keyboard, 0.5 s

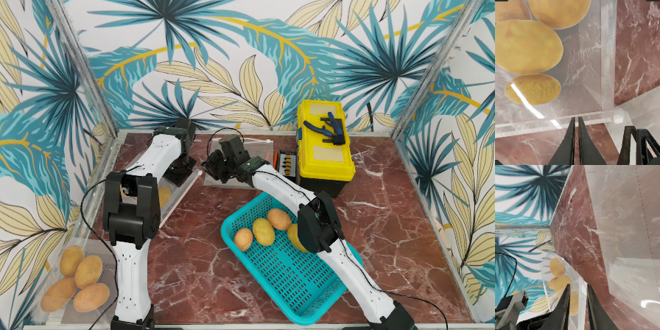R -123 801 638, -70 57 44, 52 82 -23, 20. L -201 791 571, -14 98 17, 50 -7 86, 4. Camera 875, 2 78 63, 100 -3 0

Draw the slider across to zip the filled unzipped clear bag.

R> d19 r14 s8 z5 L> x4
